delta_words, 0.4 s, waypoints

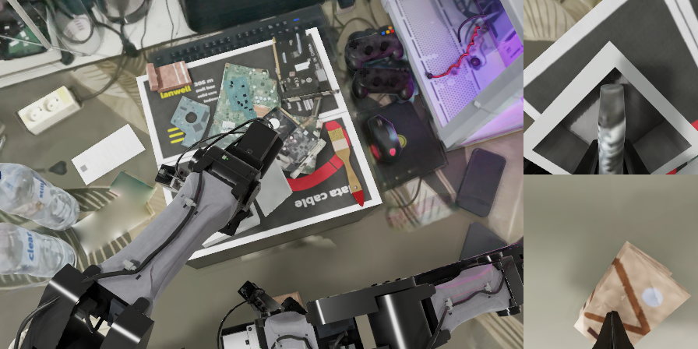R 56 992 -53, 13 99 3, 67 -11 74, 0. L -66 781 157, -13 99 8, 35 -3 94, 22. Camera 1038, 0 97 26, 100 0 0

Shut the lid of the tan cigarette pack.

R right 27 down 17 away 9 tipaway 1 cw 1 tipright 4 L left 1 down 13 tipnear 2 tipleft 1 open 14
